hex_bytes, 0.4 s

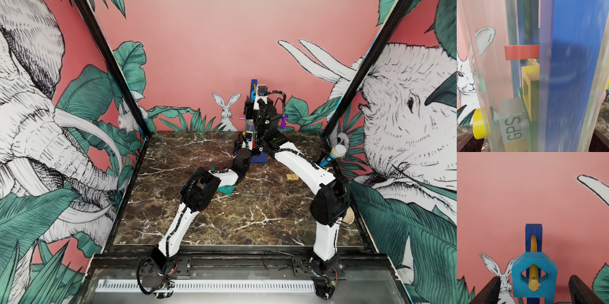R 114 463 655, -5 -10 99, 100 0 5, 66. L 110 714 662, 24 -6 97, 97 0 -24, 92. Camera 886, 0 78 62, 100 0 0

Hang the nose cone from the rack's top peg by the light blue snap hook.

7EE81F6AC7DE82D8084AA8177D668E81F8167FC006
